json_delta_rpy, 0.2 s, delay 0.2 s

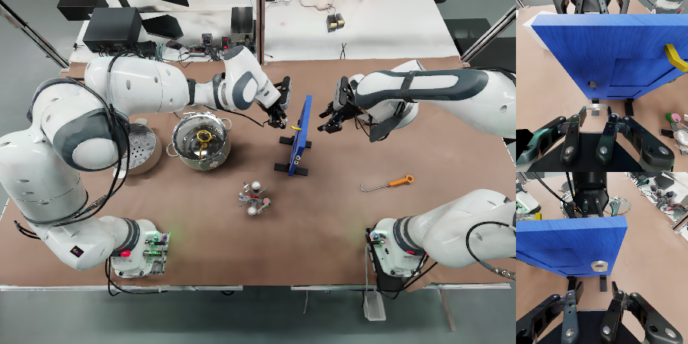R 426 -231 218, 11 53 -84, 98 -21 -1, 58. L 446 -80 191, -11 -51 -85, -98 20 1, 44. Camera -51 22 935, 35 1 -94, 0 -100 -1

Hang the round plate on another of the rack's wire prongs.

{"left": {"position": {"x": -21.5, "y": 12.3, "z": 0.3}, "rotation": {"roll": 1.6, "pitch": 0.4, "yaw": 2.2}, "grip": 0.05}}
